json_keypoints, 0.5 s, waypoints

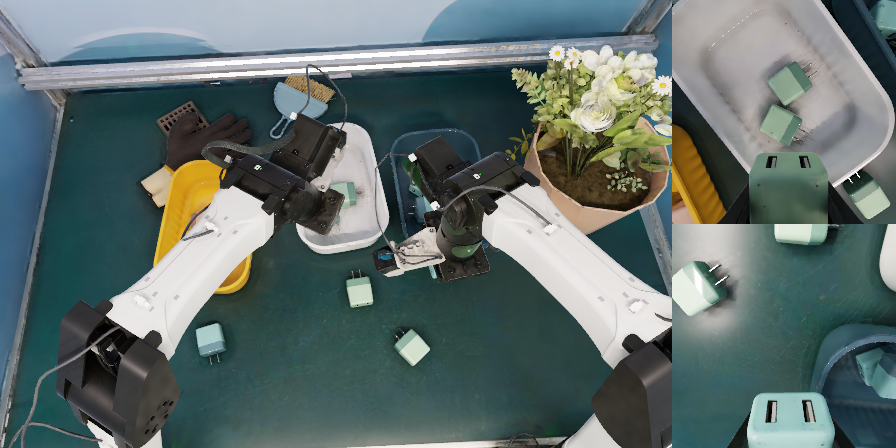R 297 -145 126, -2 -1 -100, 99 17 -2, 41. L 401 47 130, 34 -19 -92, -50 -87 -1, 42. Camera 73 20 847, 38 0 -92, -5 -100 -2
{"right": {"points": [300.0, -144.2, 245.8, 267.1, -150.0, 126.5, 327.6, -139.6, 125.1]}, "left": {"points": [360.8, 69.6, 240.9, 385.9, 20.4, 129.9, 416.7, 73.9, 130.4]}}

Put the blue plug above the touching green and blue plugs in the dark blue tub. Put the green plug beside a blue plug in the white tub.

{"right": {"points": [335.9, -160.5, 237.8, 303.0, -154.1, 120.3, 347.3, -165.4, 116.2]}, "left": {"points": [459.0, 34.7, 219.2, 501.5, -8.1, 113.1, 520.0, 32.9, 113.5]}}
